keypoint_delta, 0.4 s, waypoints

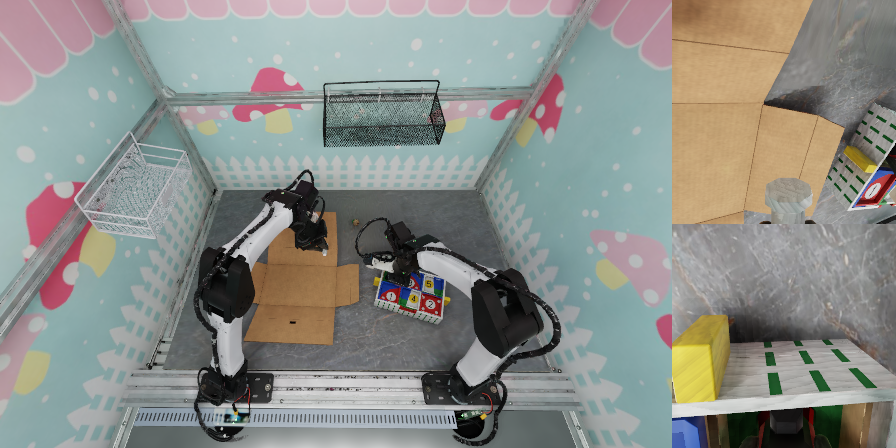R 181 834 403, -10 98 17, 28 -14 95, 26. L -46 746 459, 43 90 -2, 89 -43 14, 13. Camera 881, -1 80 59, 100 1 0

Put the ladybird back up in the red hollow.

R494501499505500505503502495 L500500500494503499506497501
